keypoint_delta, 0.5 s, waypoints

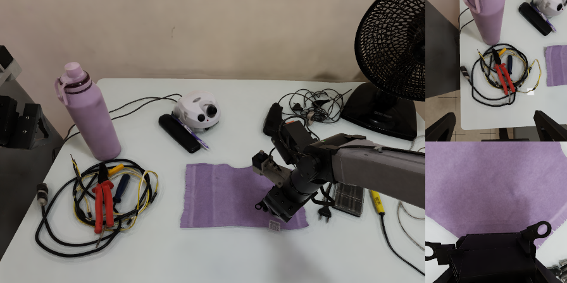R 168 577 331, -10 97 21, 74 -7 67, 65. L -319 319 308, 4 87 48, 100 -1 -5, 92. Camera 637, 0 74 68, 100 0 0

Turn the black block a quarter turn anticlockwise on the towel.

R460494551511492506415498475 L500500500
